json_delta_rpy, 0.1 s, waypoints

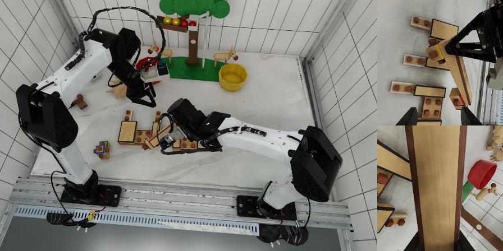R 255 2 146, 60 30 -74, 46 62 63, 31. L 286 107 216, -14 -54 -83, -94 -19 29, 48. Camera -147 -41 847, 48 3 -88, 7 -100 1

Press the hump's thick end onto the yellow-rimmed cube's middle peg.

{"right": {"position": {"x": 1.7, "y": 21.6, "z": 36.7}, "rotation": {"roll": 6.2, "pitch": -8.8, "yaw": 1.0}, "grip": 0.00}, "left": {"position": {"x": -13.2, "y": 2.2, "z": -7.0}, "rotation": {"roll": 0.5, "pitch": 16.1, "yaw": 7.3}}}
